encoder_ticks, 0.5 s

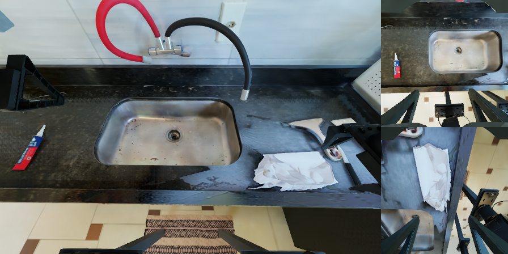R joints -27 84 75 -83 0 59, 211 -335 161, -3 2 -100, -100 -8 3, 91. L joints 12 76 98 -85 7 11, 270 267 306, 46 -2 -89, -1 -100 2, 92. Camera 116 1 458, 55 1 -83, 1 -100 -1
1746,3006,2901,1106,2046,2716,91,2190,2917,3162,1080,2129,2174,92

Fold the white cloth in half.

1759,3006,2923,1100,2047,2728,92,2190,2917,3162,1080,2129,2174,92
